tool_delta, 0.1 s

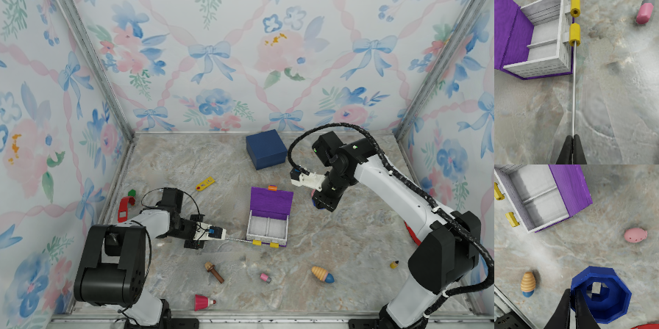R 206 715 419, -15 99 5, 52 3 85, 5. L -98 841 378, 73 68 11, -15 31 -94, 3. Camera 881, 0 78 62, 100 0 0

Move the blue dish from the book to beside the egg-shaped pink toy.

R480525504495503507495 L500500500500500500497
